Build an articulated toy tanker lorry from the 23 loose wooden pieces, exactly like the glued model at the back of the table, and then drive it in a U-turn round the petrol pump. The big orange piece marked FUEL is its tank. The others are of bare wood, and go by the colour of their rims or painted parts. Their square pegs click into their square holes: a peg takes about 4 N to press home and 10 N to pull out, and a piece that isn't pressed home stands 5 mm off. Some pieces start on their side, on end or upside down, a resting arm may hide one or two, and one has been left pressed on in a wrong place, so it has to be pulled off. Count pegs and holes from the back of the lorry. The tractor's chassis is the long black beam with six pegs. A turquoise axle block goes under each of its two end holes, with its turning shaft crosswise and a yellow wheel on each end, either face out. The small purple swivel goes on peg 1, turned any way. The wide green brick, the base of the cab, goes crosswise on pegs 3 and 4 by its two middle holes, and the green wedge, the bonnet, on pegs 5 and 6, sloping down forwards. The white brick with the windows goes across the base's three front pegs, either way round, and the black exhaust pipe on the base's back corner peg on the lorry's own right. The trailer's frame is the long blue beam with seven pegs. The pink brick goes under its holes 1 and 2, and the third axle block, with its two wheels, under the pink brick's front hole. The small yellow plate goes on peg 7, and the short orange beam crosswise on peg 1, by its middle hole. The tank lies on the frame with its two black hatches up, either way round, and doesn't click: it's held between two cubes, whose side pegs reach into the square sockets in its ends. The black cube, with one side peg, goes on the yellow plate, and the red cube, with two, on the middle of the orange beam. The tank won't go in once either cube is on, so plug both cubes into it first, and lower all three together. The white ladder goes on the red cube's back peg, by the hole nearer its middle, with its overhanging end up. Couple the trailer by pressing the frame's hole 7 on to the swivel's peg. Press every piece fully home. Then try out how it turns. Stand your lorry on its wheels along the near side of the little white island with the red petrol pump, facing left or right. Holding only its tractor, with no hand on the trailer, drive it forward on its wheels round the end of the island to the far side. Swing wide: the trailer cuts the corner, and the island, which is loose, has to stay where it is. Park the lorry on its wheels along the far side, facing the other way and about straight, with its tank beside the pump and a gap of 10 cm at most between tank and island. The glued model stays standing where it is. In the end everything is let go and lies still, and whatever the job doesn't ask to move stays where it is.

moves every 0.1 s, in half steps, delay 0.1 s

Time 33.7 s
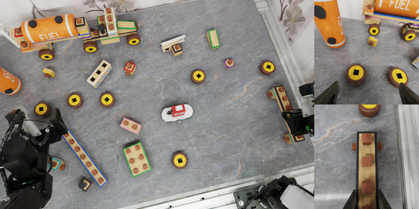C574 R610681295490585551598500519031 L411673293478543587595488530093

R502490509506500499490
R504492509506500499490
R504492511506500499490
R504492511508498500490
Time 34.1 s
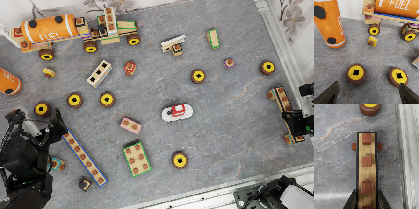C574 R610681295490585551598500519031 L411673293478543587595488530093

R504492511506498499490
R504492511506500499490
R504492511506500499490
R504492509506500499490
R503494507
R501496504
hold
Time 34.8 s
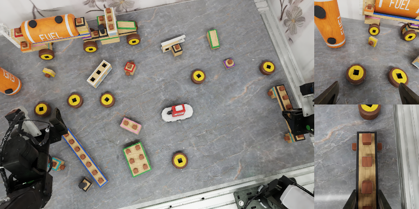C574 R610681296490584553598499519031 L411673293478543587595488530093

hold
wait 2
L515492495498502498500
L529486490497502495500
L553478481492502490500
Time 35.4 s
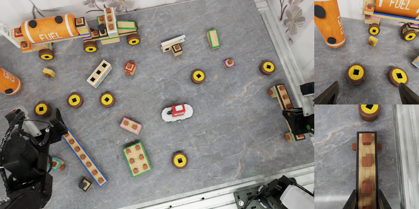C574 R610680296490584554598499519031 L412672293478544587595488530093

L573478473489504485500
L557494471487502485500
L557508465479500483500
L562518460473498482500
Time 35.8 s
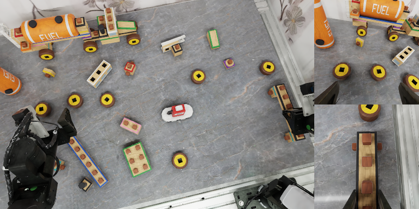C574 R610680296490584554598499519031 L422666291485545588595483525093

L577508457474500480500
L553500471481498486500
L547500471480496488478
L554504469476496487478
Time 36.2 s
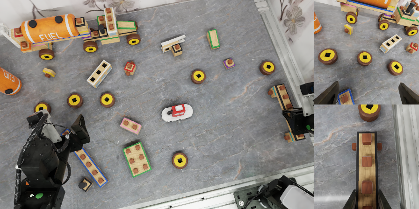C574 R610680296490584554598499519031 L434667286492554584595478523088

L573500465473500484488
L555494473480498488500
L549498470477494491500
L555504463475494493500
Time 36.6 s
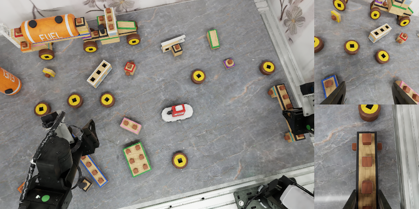C574 R610680296490584554598499519031 L445666283499563578594474523072

L572502460471498492500
L549498470477494493500
L544502468476492497500
L549512463473492500500
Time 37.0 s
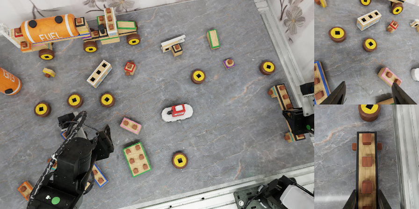C574 R610680296490584554598499519031 L457665279504570572593472522072

L567512457471496502500
L548508465477494503500
L542506468478492506500
L544510465478492509500
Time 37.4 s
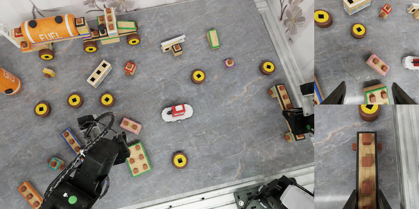C574 R610680296490584554598499519031 L468665274507577563593473523072

L559510462475494511500
L544508468481494510500
L538508467485492511500
L541510464484492515500
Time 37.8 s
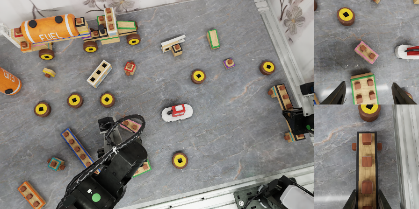C574 R610680296490584554598499519031 L480666270507583556594476524072

L557510461484494517500
L541506472488494516500
L535508473490492516500
L537512469491492521500
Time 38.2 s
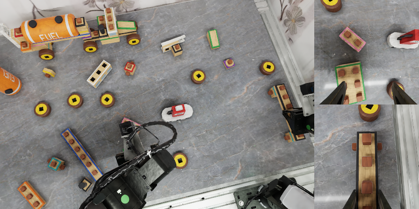C574 R610680296490584554598499519031 L491667266505586551595481523072

L552514466493496523500
L537510469496496520500
L531510472498494520500
L535512473500494520500
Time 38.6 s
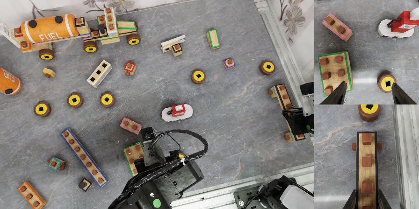C574 R610680296490584554598499519031 L503669261501588548597487522072

L547516473499496522500
L550524468500498520500
L536524473502496521500
L523524480502496521500
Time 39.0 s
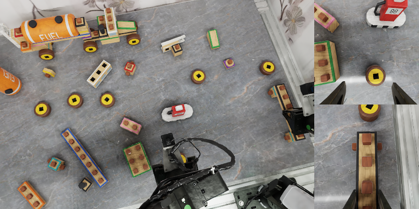C574 R610680296490584554598499519031 L514671257498588547597491521072

L504516489502496519500
L495518493503496517500
L491520496505496515500
L495524497505498515500
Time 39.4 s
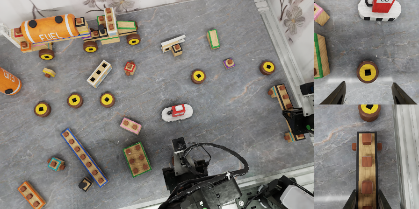C574 R610680296490584554598499519031 L519674255496588547597493522072

L497524497503498515500
L496518499503498513500
L493514503504498511500
L489514504504498511500
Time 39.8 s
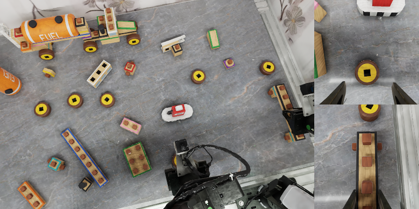C574 R610680296490584554598499519031 L520678255493588547598496522072

L487518505504500511500
L486522507504500511500
L483520504504500511500
L479518502503500513500
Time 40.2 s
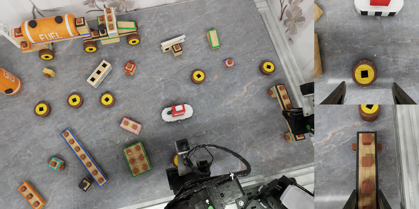C574 R610680296490584554598499519031 L522679255494588548597494522072

L476516499503500515500
L476514499501500516500
L473514500501498516500
L473514500501498516500
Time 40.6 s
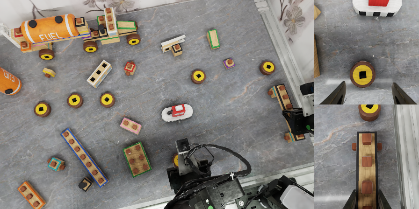C574 R610680296490584553598499519031 L522679256495587548597494522072

L478510499501500513500
L484504499502500509500
L488502497501500506500
L490502498
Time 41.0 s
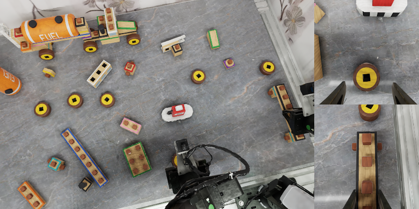C574 R610680296490584553598499519031 L520681256491587549598498522072

L495502497
L497502497
hold
hold
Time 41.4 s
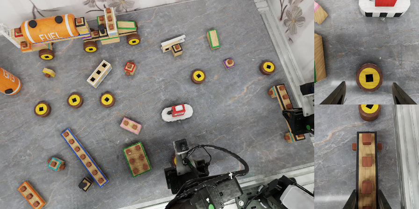C574 R610680296490584553598499519031 L519681256489586549598500522072

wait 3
L503512505
L503522507
L503526507
L505528507
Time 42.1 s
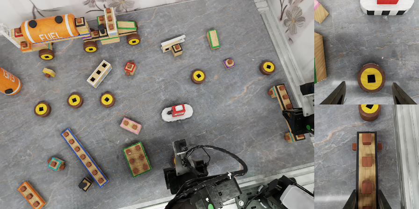C574 R610680296490584553598499519031 L518682255488587549598501522072

L508522510
L510520512
L508518512
L506520511
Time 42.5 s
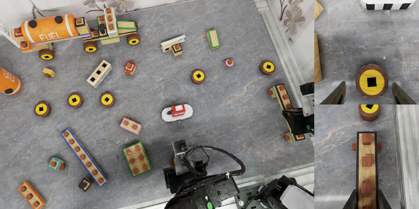C574 R610680296490584553598499519031 L519686256488587549598501521072

L505520513
L505516513
L503510513
L504506511
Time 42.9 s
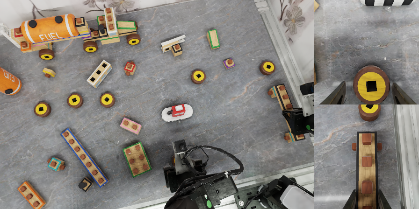C574 R610680296490584553598499519031 L519688256488587549598502521072

L504504509
L502502509
L502502509
L501502506
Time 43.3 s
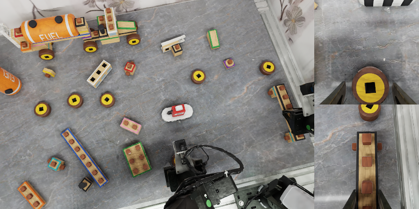C574 R610680296490584553598499519031 L519689256489586549598501521072

L501502504
hold
hold
hold
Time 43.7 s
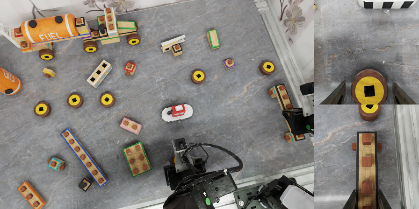C574 R610680296490584553598499519031 L519689257489586549598500522072

L500502498498500500460
L500502498498500500460
L500502498498500500460
L500500498500500500460
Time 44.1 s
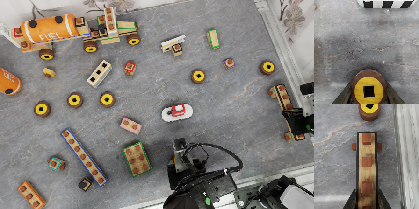C574 R610680296490584553598499519031 L519689257489586549598500521051

L500500498500500500460
L500500498500500500460
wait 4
R498484502 L500484500
R494466501502500502490 L500470500
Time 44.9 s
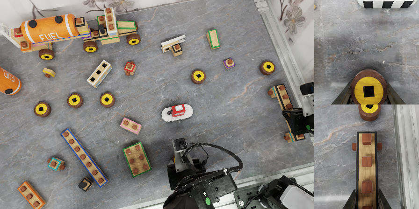C574 R610680296490584553598499519031 L519689257489586549598500521051

R468454505507500506490 L495444495498506500490
R448442515512502511490 L490420492496510499490
R447452517512502511490 L493416492497512497490
R435464515510504519490 L490404492497516493490
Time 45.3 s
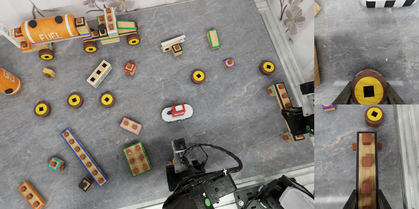C574 R606675296489582556598499520031 L517686256488587547598503519051

R428472511509506522490 L482404488495520495490
R412474510513504527490 L471402483493524496490
R435480508509504522490 L472424486494520499490
R436476511511504527490 L469430483494524501490
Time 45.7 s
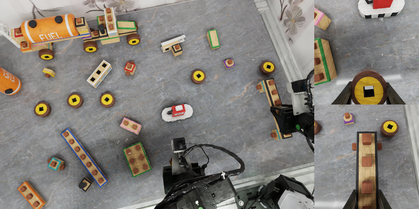C574 R594671297483578560598506520031 L516674254495589546599500510051

R430472514514504532490 L467434481494528501490
R410468511517500536490 L462424476492532500490
R403462512518498541490 L460410475495536497490
R405460514517498545490 L462408476495540497490
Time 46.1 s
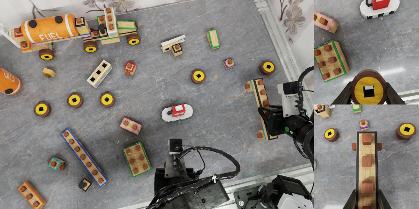C574 R583669296474573563596517520031 L511665252499591542600502498051

R419462515514500542490 L466424476497536497490
R418462511513498544490 L465426474496540499490
R414456510512494548490 L461426471496542499490
R428458511512494541490 L466436476498536498490
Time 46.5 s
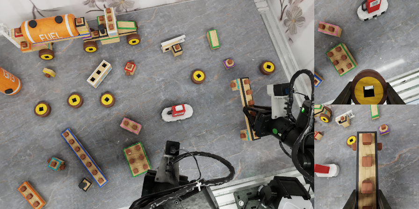C574 R570667296460565564591534522031 L506655248508592539598500480051

R427454509509492543490 L466426476501540496490
R419452507508488547490 L465422474501544494490
R431456506508488539490 L472434478501536496490
R430454503506486540490 L472422478504538493490
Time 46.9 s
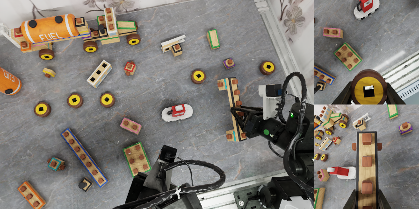C574 R559664295446557563583551525031 L500646245515592536593500463051

R426450502503484544490 L474414476506542491490
R434458500504486538490 L479422481506534489490
R433458498500482539490 L476410478509536486490
R431456495497482540490 L472406476511540488490
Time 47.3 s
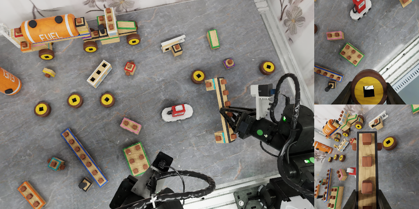C574 R550661293434547558571564529031 L496638242521592533586499448051

R437456497501482535490 L478418479511536488490
R430454491498480536490 L474410476511536488490
R427452486496478540490 L471408473511538488490
R439452491499480535490 L476422478510530490490
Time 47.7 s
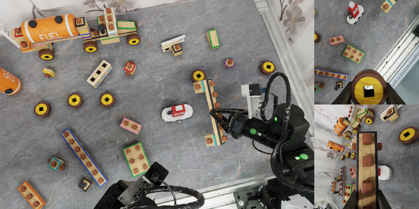C574 R541660292423541550559576528031 L492629240529591531576499435051

R435452486496476536490 L474418476513528488490
R430446483494474538490 L471420471510528490490
R416444472489468541490 L472420476510524490490
R413440467485464542490 L474422476511522488490
